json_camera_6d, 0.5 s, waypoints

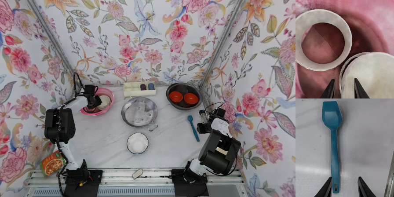R 367 209 876, -5 33 94, 99 -10 9, 43. L -400 40 993, -13 15 98, 85 -49 19, 31. Camera 872, 0 -64 -77
{"right": {"position": [0.367, 0.209, 0.876], "rotation": [-0.120, -0.938, 0.326, 0.992, -0.098, 0.085], "gripper": 0.043}, "left": {"position": [-0.400, 0.040, 0.993], "rotation": [-0.508, -0.859, 0.066, 0.851, -0.490, 0.187], "gripper": 0.031}}

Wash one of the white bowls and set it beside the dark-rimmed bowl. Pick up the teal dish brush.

{"right": {"position": [0.347, 0.211, 0.865], "rotation": [-0.129, -0.932, 0.337, 0.990, -0.106, 0.088], "gripper": 0.044}, "left": {"position": [-0.400, 0.040, 0.994], "rotation": [-0.504, -0.861, 0.070, 0.854, -0.484, 0.191], "gripper": 0.030}}
